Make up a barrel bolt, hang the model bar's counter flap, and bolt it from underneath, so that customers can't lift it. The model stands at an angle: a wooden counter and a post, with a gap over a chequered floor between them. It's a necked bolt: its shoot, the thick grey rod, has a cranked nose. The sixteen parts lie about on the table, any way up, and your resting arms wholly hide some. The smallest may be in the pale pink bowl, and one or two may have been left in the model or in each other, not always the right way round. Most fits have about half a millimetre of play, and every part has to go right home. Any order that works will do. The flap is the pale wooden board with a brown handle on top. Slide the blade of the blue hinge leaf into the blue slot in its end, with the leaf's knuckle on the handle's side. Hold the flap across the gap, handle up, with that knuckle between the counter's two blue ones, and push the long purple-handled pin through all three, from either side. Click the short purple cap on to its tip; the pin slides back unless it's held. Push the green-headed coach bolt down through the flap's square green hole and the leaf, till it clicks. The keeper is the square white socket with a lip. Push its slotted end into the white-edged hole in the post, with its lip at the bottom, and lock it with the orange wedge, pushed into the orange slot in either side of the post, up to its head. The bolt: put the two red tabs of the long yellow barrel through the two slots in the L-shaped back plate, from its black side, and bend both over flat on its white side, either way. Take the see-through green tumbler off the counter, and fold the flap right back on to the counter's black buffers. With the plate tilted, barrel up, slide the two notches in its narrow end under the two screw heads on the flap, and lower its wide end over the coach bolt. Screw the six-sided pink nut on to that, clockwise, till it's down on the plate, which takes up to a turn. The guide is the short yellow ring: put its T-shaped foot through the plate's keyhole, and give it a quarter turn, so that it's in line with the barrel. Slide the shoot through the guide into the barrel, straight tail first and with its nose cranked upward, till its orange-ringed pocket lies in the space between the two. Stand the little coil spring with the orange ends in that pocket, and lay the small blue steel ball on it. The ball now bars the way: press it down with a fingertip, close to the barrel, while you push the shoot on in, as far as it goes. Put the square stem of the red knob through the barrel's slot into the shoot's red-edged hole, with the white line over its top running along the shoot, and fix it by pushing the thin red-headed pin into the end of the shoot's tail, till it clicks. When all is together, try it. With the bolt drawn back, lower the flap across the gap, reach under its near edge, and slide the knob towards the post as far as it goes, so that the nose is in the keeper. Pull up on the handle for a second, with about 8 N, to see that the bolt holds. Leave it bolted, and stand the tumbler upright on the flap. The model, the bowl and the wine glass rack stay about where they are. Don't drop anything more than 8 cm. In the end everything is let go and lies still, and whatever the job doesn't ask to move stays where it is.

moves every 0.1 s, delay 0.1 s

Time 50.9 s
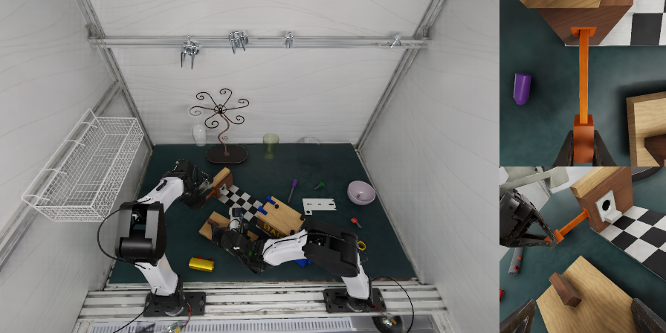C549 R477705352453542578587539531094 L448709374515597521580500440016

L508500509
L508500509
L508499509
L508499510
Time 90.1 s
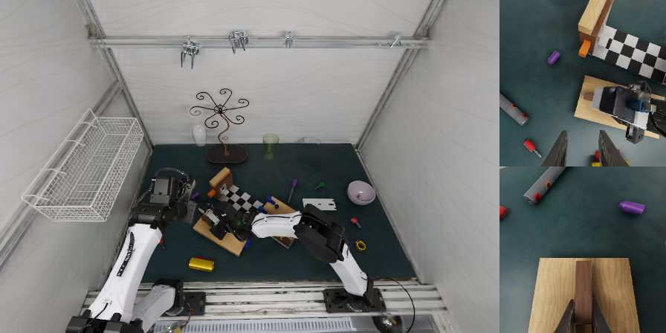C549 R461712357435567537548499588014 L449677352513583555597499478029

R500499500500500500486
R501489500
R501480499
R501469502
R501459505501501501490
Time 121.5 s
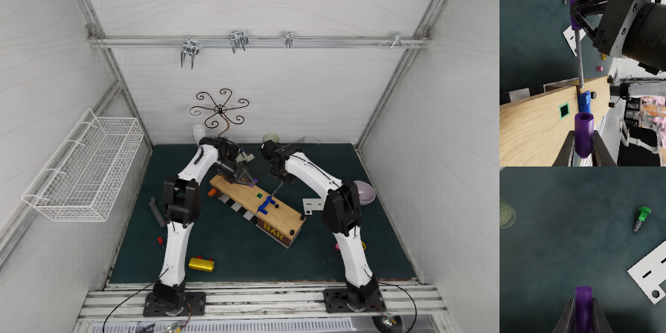C549 R542692402532586540579499439016 L505682382583551475539417460016

hold
R497499498
R496499495498499501490
R495498494
R496498495
R497498498 L500498500
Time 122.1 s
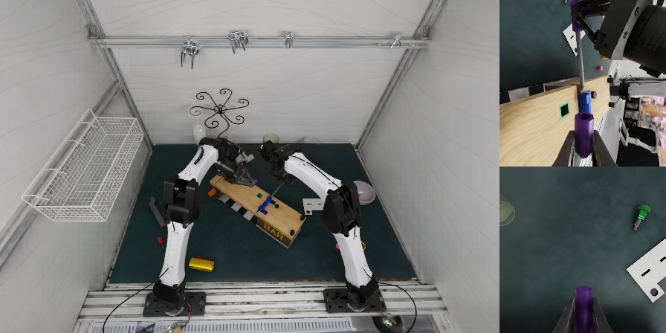C549 R542692401532586539580498440016 L505683382583551475539417460015

R497498499 L500498500
R497498500 L500497500
R497497500 L500496500
R498497501 L500496500
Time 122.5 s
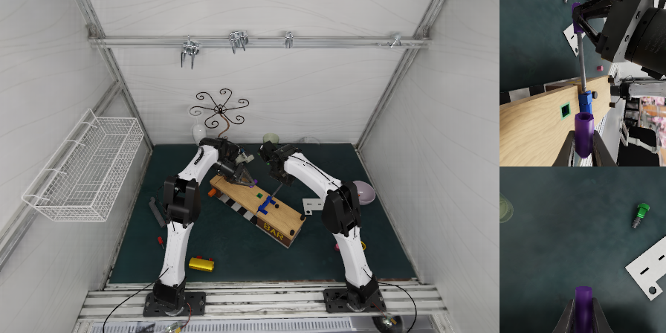C549 R542692400532587538580497440016 L505683382583551475539417460015

R498498501 L500497500
hold
hold
hold
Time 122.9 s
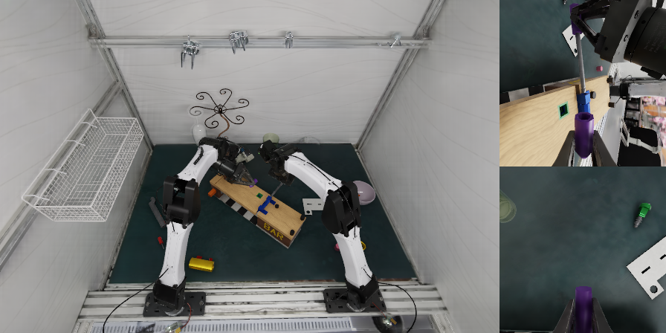C549 R541691400531587539580498440016 L505682382583551475539417460015

R500501500
R500501499
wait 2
R499501497
R498501496
R497501495
R498502495
R498503494
R497503492
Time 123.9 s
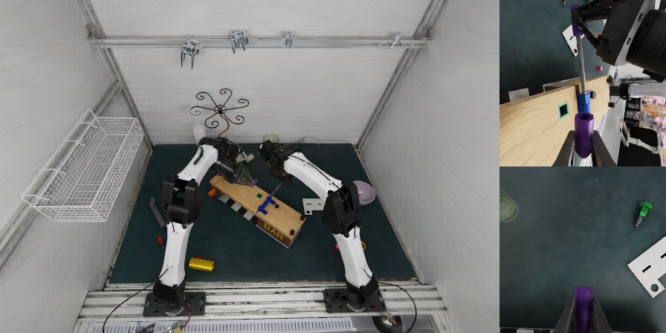C549 R540690400530587539580499440016 L505682382583551476539417459015

R497504492
R497503493
R497503494
R498502496
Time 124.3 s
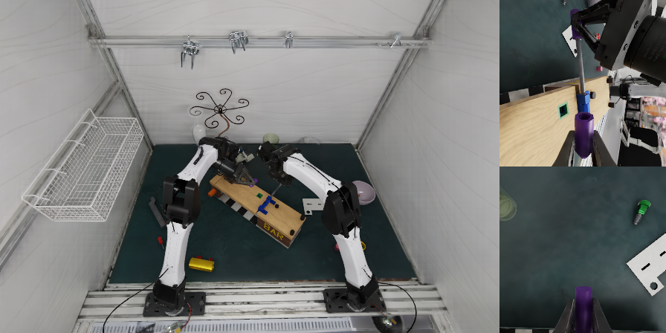C549 R540691399531587539580499440016 L505682382583551476539417459015

R499501497
R500501498
R500501498
hold
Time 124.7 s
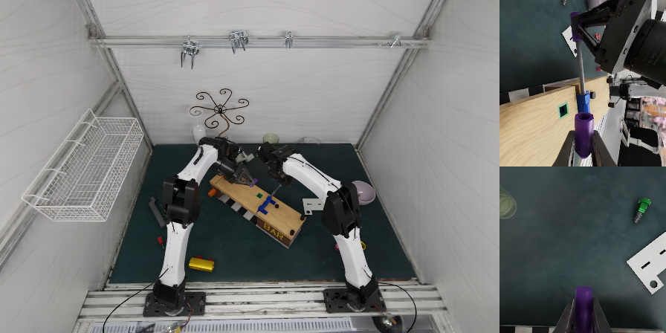C549 R540691398531587539580499440016 L505682382583551476539417459015

hold
hold
hold
R497501497500500500507
R495500493
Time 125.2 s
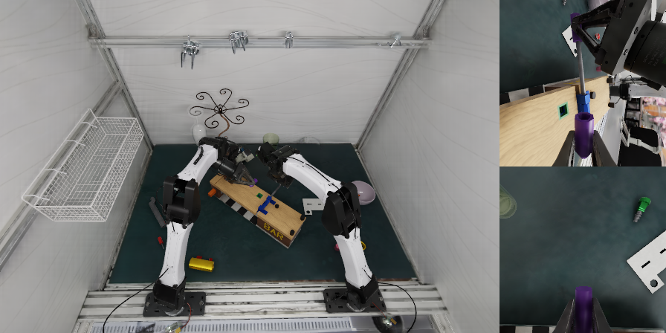C549 R539691398531587539580499440016 L505682382583551476539417459015

R492500490
R491500489
R492501489
R489501486
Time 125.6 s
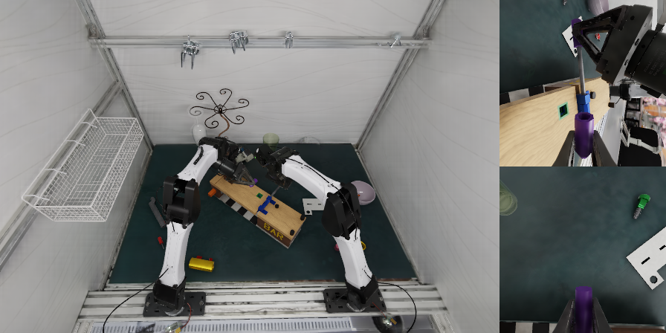C549 R538691396531586540580499439016 L505682382583551476539417459015

R485502483
R483503480497499501500
R480505477496498502500
R477506474495498503500
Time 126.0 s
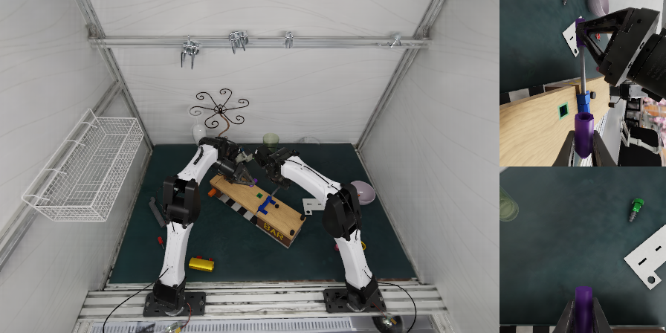C549 R539690396534584542578500438016 L505682382583551476539417459015

R474506471494497503500
R471506467494497504500
R469506464493497504500
R466506460492496504500
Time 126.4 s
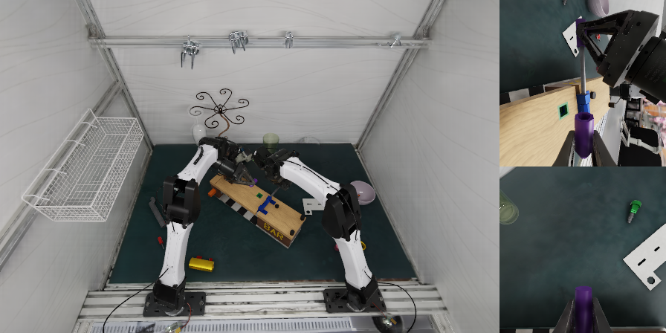C549 R539689396536582544577500437016 L505682382583551476539417459015

R463507457491496505500
R461507454491496506500
R459507451490495506500
R457507449489495507500
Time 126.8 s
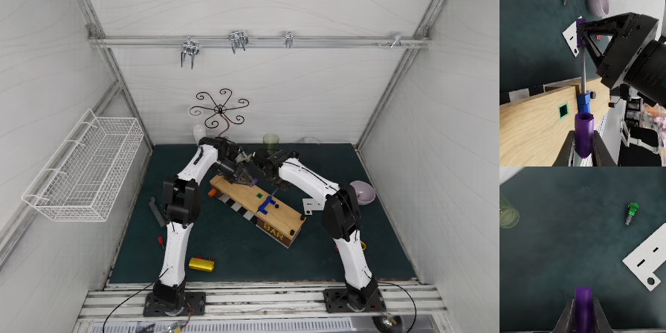C549 R539689395538580545576500435016 L505682382583551476539417459015

R455507447488494508507
R454508445487494508500
R452508444487493508500
R453508445486493509500
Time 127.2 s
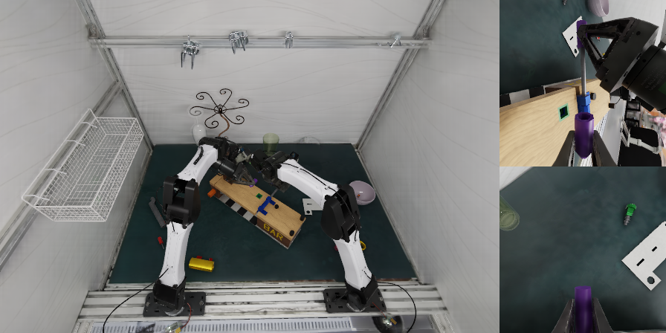C549 R538689395540579547575501434017 L505682382583551476539417459015

R453509444485492509500
R455509445485492509500
R457509447485492508500
R458508448484491508500
